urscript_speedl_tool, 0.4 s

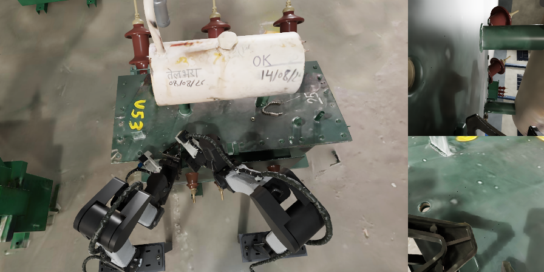R -85 790 275, -71 54 45, 57 8 82, 45. L -104 782 268, 28 22 93, 6 -98 21, 77. Camera 803, -1 92 38, 100 1 0

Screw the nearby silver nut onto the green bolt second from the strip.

speedl(in_tool([0.019, 0.004, -0.004, 0.27, 0.05, -0.20]), a=5) # right
rq_move(128) # right
speedl(in_tool([-0.003, 0.002, 0.000, -0.01, -0.03, 0.03]), a=5) # left
rq_move(46) # left
